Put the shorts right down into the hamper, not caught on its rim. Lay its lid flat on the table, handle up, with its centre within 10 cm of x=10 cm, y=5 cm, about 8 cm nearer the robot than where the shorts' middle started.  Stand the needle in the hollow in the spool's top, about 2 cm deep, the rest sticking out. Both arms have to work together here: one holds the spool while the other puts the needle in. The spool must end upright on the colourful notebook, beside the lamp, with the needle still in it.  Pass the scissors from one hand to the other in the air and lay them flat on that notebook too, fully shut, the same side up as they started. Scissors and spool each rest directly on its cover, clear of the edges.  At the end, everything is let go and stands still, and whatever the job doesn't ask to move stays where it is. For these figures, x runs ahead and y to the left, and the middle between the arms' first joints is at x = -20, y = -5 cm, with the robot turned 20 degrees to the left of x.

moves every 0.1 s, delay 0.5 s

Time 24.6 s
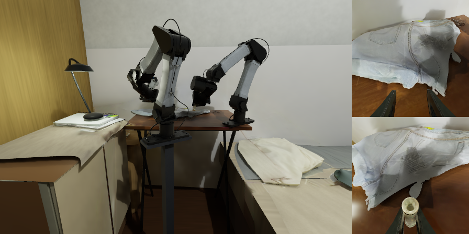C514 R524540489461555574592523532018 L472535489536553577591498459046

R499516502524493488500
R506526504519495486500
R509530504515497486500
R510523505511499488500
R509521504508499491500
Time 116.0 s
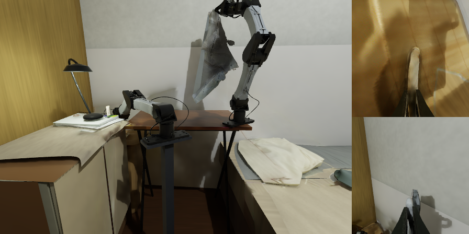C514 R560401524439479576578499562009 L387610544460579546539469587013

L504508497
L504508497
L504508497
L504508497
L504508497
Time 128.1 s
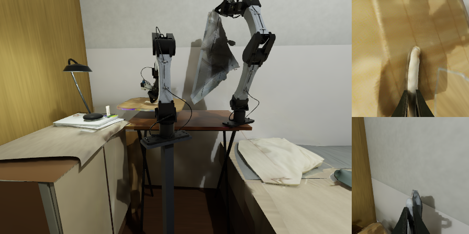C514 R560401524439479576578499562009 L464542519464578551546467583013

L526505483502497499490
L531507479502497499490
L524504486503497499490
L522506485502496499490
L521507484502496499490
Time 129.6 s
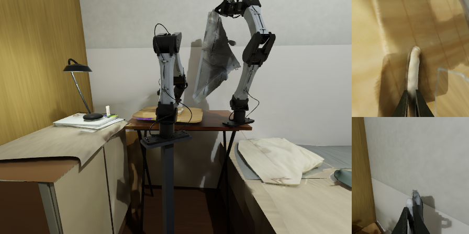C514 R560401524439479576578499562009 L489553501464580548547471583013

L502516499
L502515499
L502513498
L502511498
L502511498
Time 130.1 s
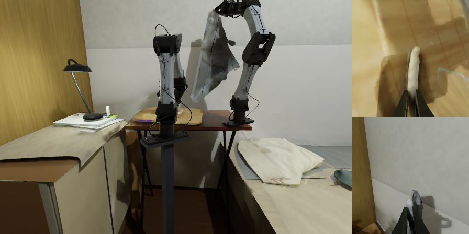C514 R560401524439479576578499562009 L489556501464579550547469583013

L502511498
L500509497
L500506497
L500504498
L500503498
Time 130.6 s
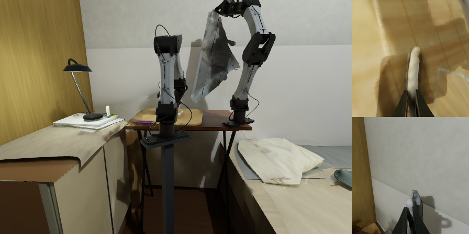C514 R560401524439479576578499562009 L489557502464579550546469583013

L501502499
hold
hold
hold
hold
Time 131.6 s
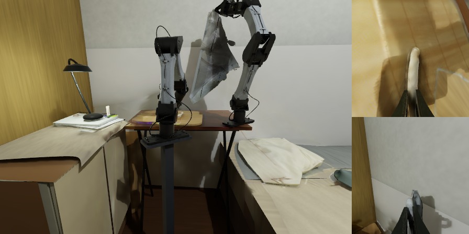C514 R560401524439479576578499562009 L489559501462578549546470584013

hold
hold
hold
hold
hold
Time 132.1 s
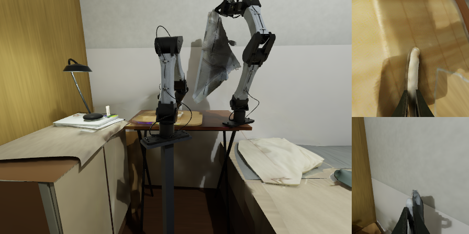C514 R560401524439479576578499562009 L489559501462579549545470584013

hold
hold
hold
hold
hold
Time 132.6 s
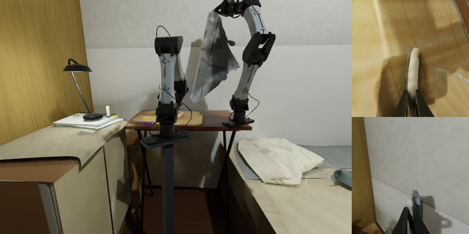C514 R560401524439479576578499562009 L489559501462579549545470584013

hold
hold
hold
hold
hold
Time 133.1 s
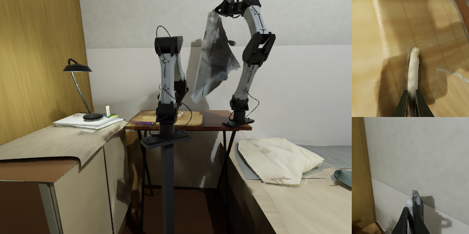C514 R560401524439479576578499562009 L489559501462579549545470584013

hold
hold
hold
hold
hold
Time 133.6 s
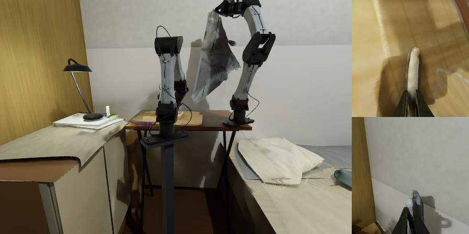C514 R560401524439479576578499562009 L489559501462579549545470584013

hold
hold
hold
hold
hold
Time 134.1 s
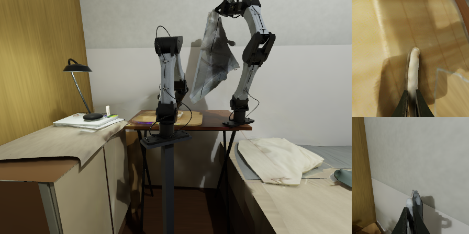C514 R560401524439479576578499562009 L489559501462579549545470584013

hold
L500500500500500500514
L500500501500500500512
L500500500500500500509
L498501497497501502500
L498501497497502502500
L498501498498502502500
L498501498498502502500
L498501498498502502500
L499489498498502502500
L499478498
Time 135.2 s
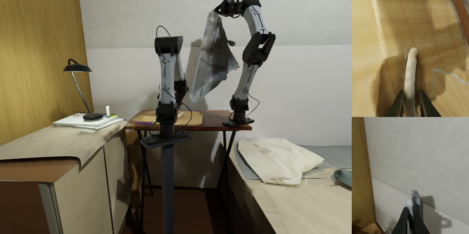C514 R560401524439479576578499562009 L489559502463578550543467584024

L500465500
L501452507505501501500
L500442506510504505500
L500438503512508508500
L499451502511507508500
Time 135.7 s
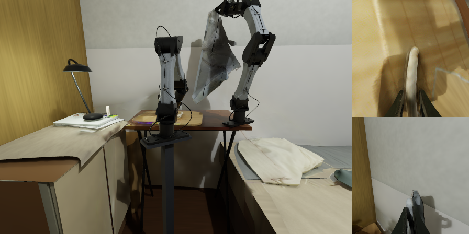C514 R560401524439479576578499562009 L489559499463581545545473585024

L496453497510509512500
L494454489509512516500
L494459490508510515500
R497500499500497500500 L492461485508511517500
R494501498500495501500 L491464481506512519500
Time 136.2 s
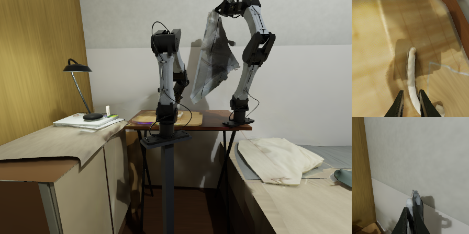C514 R560401524439479576578499562009 L490545496465580549551473582024

R494501498499495501500 L491469483505509516500
R490502497499492500500 L490463484507510517500
R486502495499488500500 L490463482507511518500
R486502496499489500500 L491467484506509516500
R484504496498486500500 L490463485507510516500
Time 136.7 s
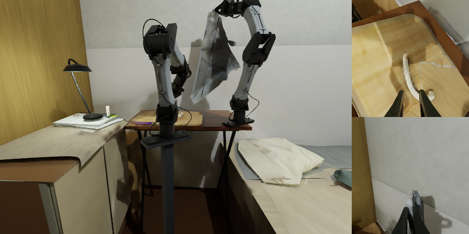C514 R560401524438478575577499563009 L491533491464572560567476570024

R481506497497485500500 L490462484507512516500
R483506498497486500500 L491464487508510514500
R482507498497486500500 L491461488509512514500
R481506498497485500500 L491460488508513514500
R484506498497487500500 L492462489508512512500
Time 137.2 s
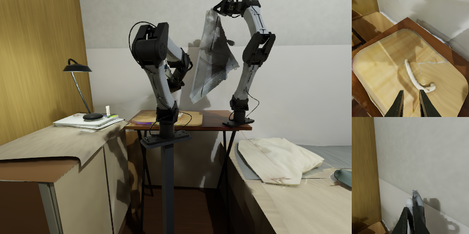C514 R556400521431477569571498570009 L490521484465563569581483557024

R484506499497486500500 L491457491509513510500
R482506498497485500500 L491451492510515509500
R483506499496487500500 L493452494510514508500
R483508499495487500500 L496449494512516507500
R483506498496486500500 L497446495513518506500
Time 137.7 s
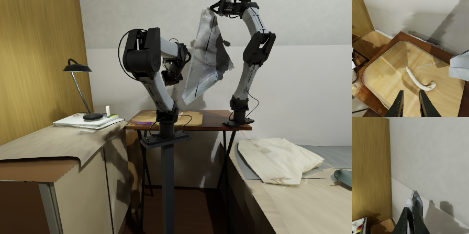C514 R550400519420477556558497582009 L488508479471552580591489540024

R485506498497487500500 L499451496512518505500
R484506498496487500500 L502447497513521505500
R483507497496486500500 L504445498515523504500
R485506498496487500500 L507448499514522504500
R485507498496487500500 L511449501514525504500
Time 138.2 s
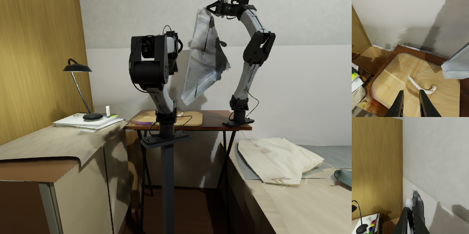C514 R544401517412476542543497590009 L482495476478542588596493527024

R483508499495487499500 L510447501514526504500
R484508500495488499500 L509450500514523504500
R484506499496488499500 L513448500515525503500
R484505498496487500500 L513446500516525503500
R486506499496489500500 L511449499515521504500
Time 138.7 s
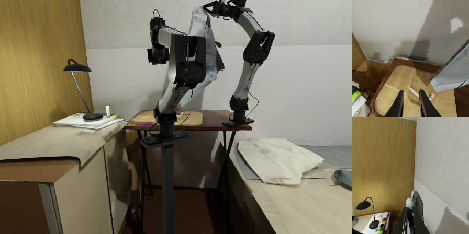C514 R539401515406476526527496596009 L477479476493531595599491510024

R485508501494488499500 L512450500515521503500
R483507501494487499500 L511447501515521503500
R485507501494489499500 L510453500513517502500
R484508501494489498500 L511456501511517499500
R483506500494487499500 L510454503511517497500
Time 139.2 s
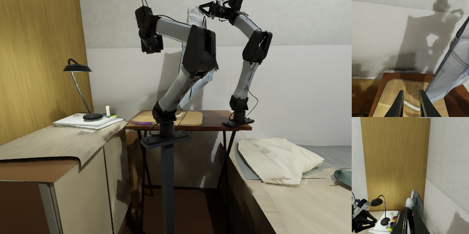C514 R533402512403476509510496599009 L475463478515518597598489487024

R485505500495489499500 L510458502509514496500
R484506502493489498500 L512461503506515492500
R483506501494488498500 L513459507506516490500
R485505502494490499500 L512467507502514488500
R485505502493490499500 L511471511498514483500
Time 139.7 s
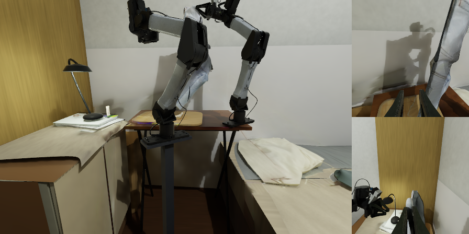C514 R527402510403477491492495600009 L475445483539499592592498461024

R484503500493489499500 L512464514501515485500
R484504502492490498500 L512463512502513486500
R484505506491491498500 L509466512500511484500
R487501504493493499500 L508465510501509486500
R490498501493494499500 L508463508504508488500
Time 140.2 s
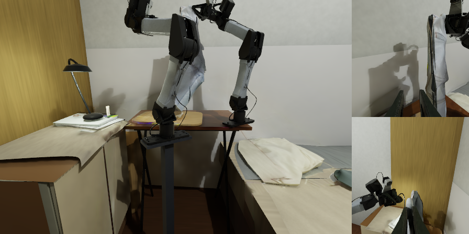C514 R521403507406477474475493597009 L478432487557487581582504443024

R492496500494495500500 L507466505505506490500
R495494500495496501500 L505471503505504491500
R495494501495497501500 L505473501506503492500
R495494502495498501500 L505473500507502494500
R495494502495499501500 L505474499507502494500
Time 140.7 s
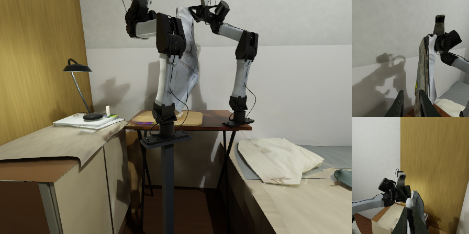C514 R516406507409479463463497593009 L482423494568480570571498430024

R496493502496499502500 L505475498508502495500
R496492502496499502500 L504476498508502495500
R495493503496499502500 L504476499507502495500
R496493504495500502500 L503478498506501495500
R496493504496500503500 L503480496507501496500
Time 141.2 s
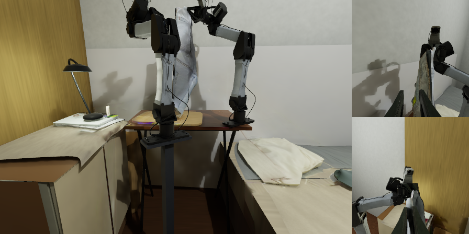C514 R515406506411480459458499591009 L483419497571476566567494426024

R498492504496501503500 L503482494507500497500
R498492504496501503500 L503484494506500496500
R498492504496501503500 L503484494506499497500
R498493504496502503500 L503484494506499497500
R498493504496502503500 L503486494506499498500
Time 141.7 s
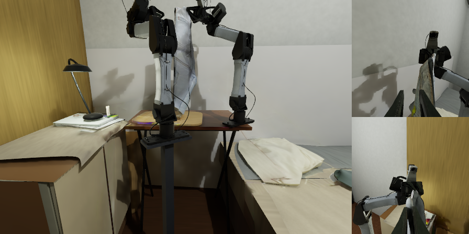C514 R514406505412480456456498590009 L483417498572473564565495424024

R499493503497502503500 L502490495504499498500
R499494502498502502500 L502494496
R500496502 L502496496
L503498496
L503499496
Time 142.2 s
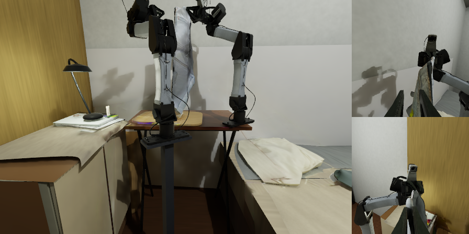C514 R514406506413479456455500589009 L484414498572469563565495424024

L503499496
L503499497
L502500498
hold
L499502501
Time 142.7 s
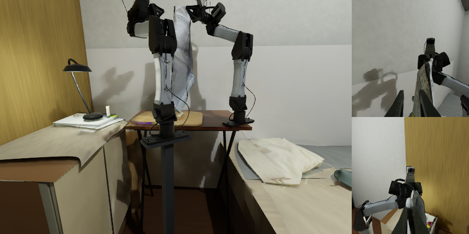C514 R513404506412477458457502590009 L483413498570467563565495424024

L499503502
L499502502
L499502502
L499502501
L499502501
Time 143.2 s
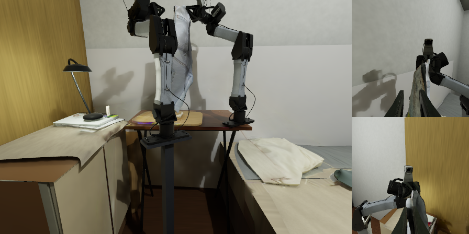C514 R513404506412477458457501590009 L484412496571467562565497424024

L499502502
L499502502
L499502501
L499502501
L499502502
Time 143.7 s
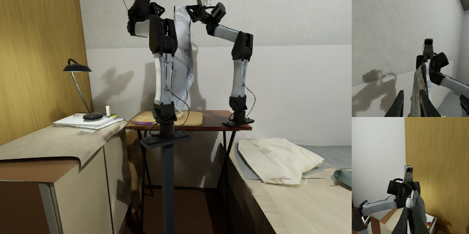C514 R513404506412477458457501590009 L484412496571467562565497424024

L499502502
L499502501
L499502501
L499502502
L499502502
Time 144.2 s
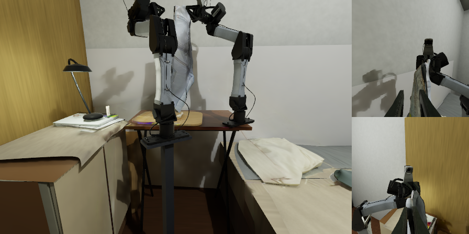C514 R513404506412477458457501590009 L484412496571467562565497424024

L499501501
hold
L499501501
L499501501
L499501501
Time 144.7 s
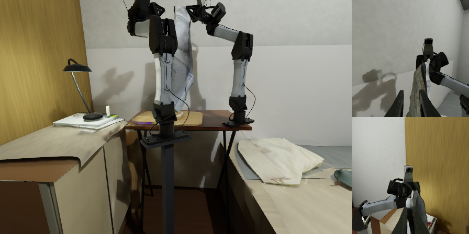C514 R513404506412477458457501590009 L484412496571467562565497424024

L499501501
hold
hold
hold
hold
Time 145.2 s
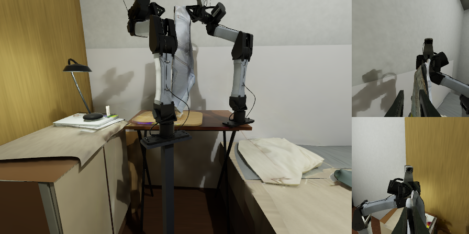C514 R513404506412477458457501590009 L484412496571467562565497424024

hold
hold
hold
hold
hold
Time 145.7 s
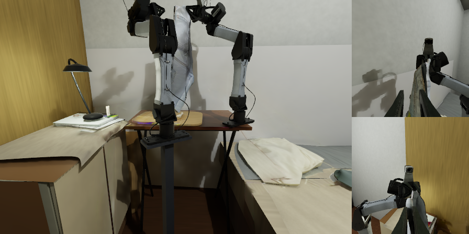C514 R513404506412477458457501590009 L484412496571467562565497424024

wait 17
L506499502499500502536
L512499504497500504536
L520497502498500508518
L528490493504500512500
L536481486510500515500
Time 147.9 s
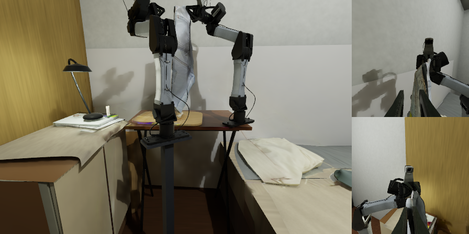C514 R513404506412477458457501590009 L484412497571467562565497424024

L540476482514500515500
L539476483516499514500
L532477486516498511500
L524478489516497509500
L523478487514499508500
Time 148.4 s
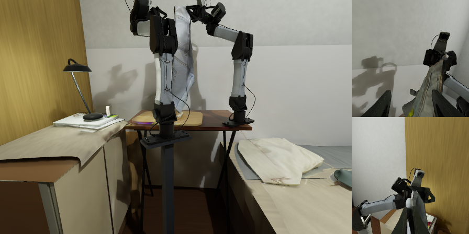C514 R513404506412477458457501590009 L486418506571477567563478426060

R499500498 L521478487512499506500
R499501498 L520478487511499505500
R498501498 L521478487511500504500
R498503498 L522478486510500504500
R498503497 L524478486509501503500
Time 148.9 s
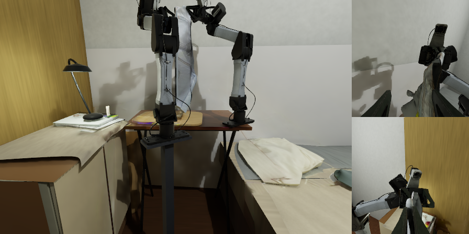C514 R514404507412477459458501591009 L495417507573480566564486425060

R498504496501497499500 L525479486510502504500
R497504494501497499500 L524479484510503504500
R496505494500496497500 L523480483509504504500
R494507494499496496500 L522482483507504503500
R494507494499496496500 L522483483507504503500
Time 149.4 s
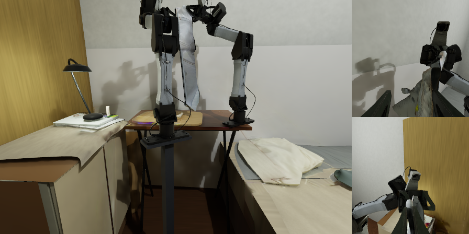C514 R514403508411475461459501591009 L496417509571480568567488427060

R494507494499496497500 L522483483507504503500
R495506493500496497500 L522483483507505504500
R495507493500496497500 L522483483507505504500
R495507493500496497500 L523483482507505504500
R495507493499496497500 L523483482507505504460
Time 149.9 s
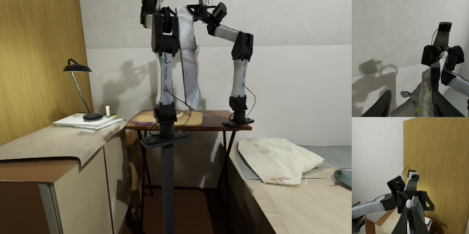C514 R515403508411474461460499592009 L497416509570479569568490428060

R495507494499496497500 L523483482507505503460
R495508493500495496500 L518485485506504503460
R495509492500495495500 L512488490505502502479
R495509491500495495500 L510488492505501501495
R495509492500495496500 L511489491505502502500
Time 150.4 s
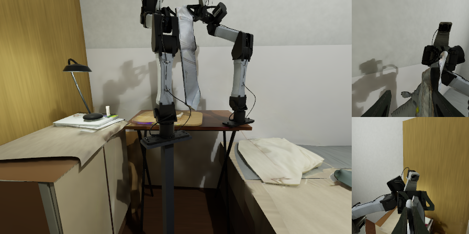C514 R515402509411473462461499592009 L499415508571479567567491426031

R496508492501495496500 L510489492504502502500
R495508492500495496500 L510489492504502502500
R495508492500495496500 L510489491505502502500
R496509493500495496500 L510490492505501501500
R496509493500495496500 L510490492504501501500
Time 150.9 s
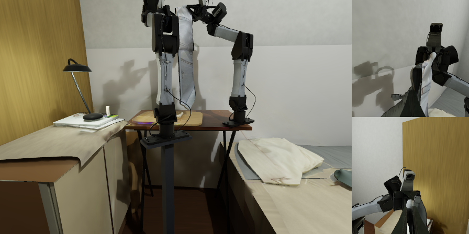C514 R515402509411473462461499592009 L500415507572478566566493425000

R495509494500496495500 L509491493504501501500
R495510495499496495500 L509491493504501501500
R495509494500496495500 L509491493503502501500
R495509493501495495500 L509491493503502501500
R496509493501495496500 L509491493503502501500
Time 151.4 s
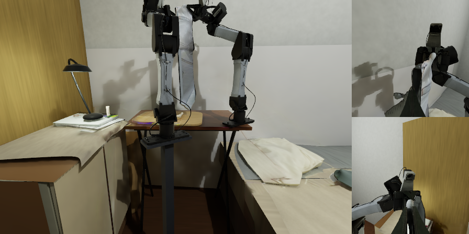C514 R515402508412473461460498592009 L500414506572478566566493425000

R495509493501496496500 L509491493504502501500
R495510494501496495500 L509491492504502501500
R495510494501496495500 L509492493503502501500
R495510493501495495500 L509492493503502501500
R495510493501495495500 L509492493503502501500
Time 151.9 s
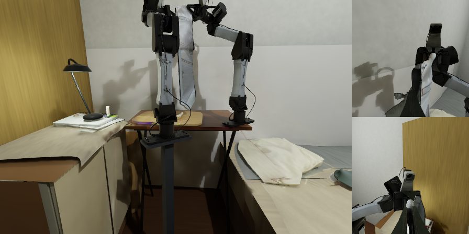C514 R515402508412473462460499592009 L500414506572478566566494425000

R495510494501495495500 L509492493503502501500
R495510494501495495500 L509492493503502501500
R495510494501495495500 L503494494503502501500
R495510494501495495500 L496496494503502501500
R495510494500495495500 L490498495502502501500
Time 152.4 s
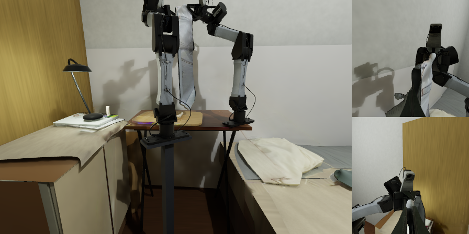C514 R515402508412473462461499592009 L500414506572478566566494426000

R495512496500496494500 L484502496
R496511499500497495500 L480505496497502499500
R497508502500499497500 L478508497495501498500
R498504507 L479508497493501497500
R498501508498502500500 L485507497493501498500
R499499508498502501500 L487505497494501498500
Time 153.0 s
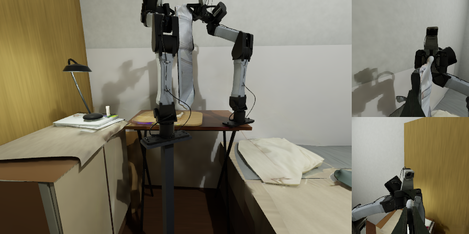C514 R514402506413474459458499591009 L499411504573475563565501424000

R499499507498502502500 L488505497495501499500
R499498506498502502500 L487504497495500498500
R500497504 L486504497495500498500
R501496503 L486504497496500498500
R501496502 L486505498495500498500
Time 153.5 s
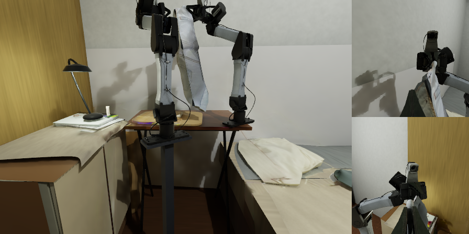C514 R514405505413479456455500589009 L493411502574475562565501424000

R501497501 L489506501494500497500
L491505502495499498500
L493504501497499499500
L493504501
L493503501
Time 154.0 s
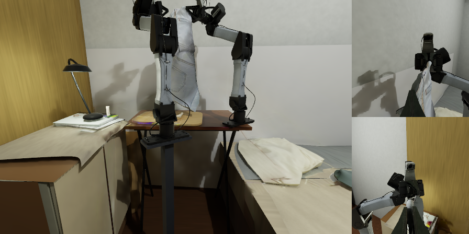C514 R513405506413477457455501590009 L490411500575475562564502423000

L493503501
L495503501
L497502501
hold
hold
